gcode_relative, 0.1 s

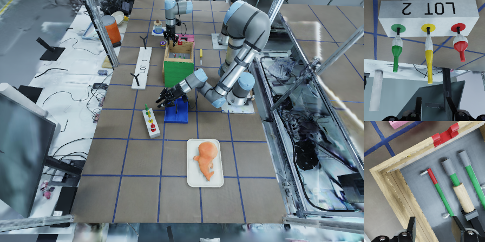R 527 -86 160, -1 0 -100, -88 47 0, 46. L 576 578 224, 81 32 -49, -37 93 0, 33. Camera 455 1131 1014, -2 -48 -87, -100 -1 3

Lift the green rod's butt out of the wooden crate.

T1 G91 G1 X-10.4 Y8.5 Z-2.2 A0.0 B0.0 C3.7 S46.4
T2 G91 G1 X0.0 Y0.0 Z0.0 A0.0 B0.0 C0.0 S32.5
